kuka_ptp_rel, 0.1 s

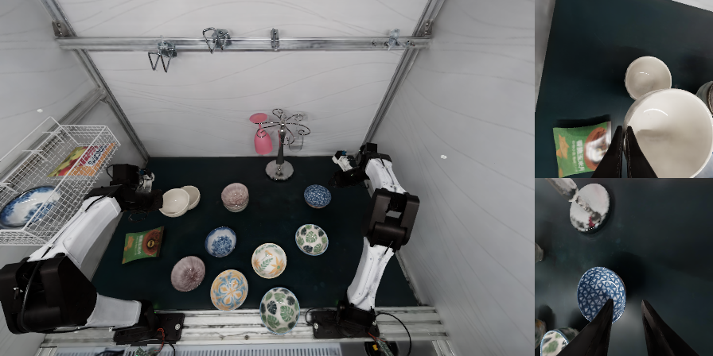R joints -16 125 109 -58 -29 -28, 489 -357 106, 36 41 -84, 34 -89 -29, 39. L joints 8 87 68 -43 5 -3, 369 340 146, 49 -3 -87, 14 -98 11, 6. Camera -62 -61 798, 64 -1 -76, -1 -100 0

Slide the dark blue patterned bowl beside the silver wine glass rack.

R: PTP_REL {A1 0.36, A2 0.20, A3 -1.79, A4 2.45, A5 0.12, A6 0.38}
R: GRIP(39.9)
L: PTP_REL {A1 -0.15, A2 2.82, A3 3.06, A4 -0.67, A5 0.25, A6 -0.16}
L: GRIP(0.0)
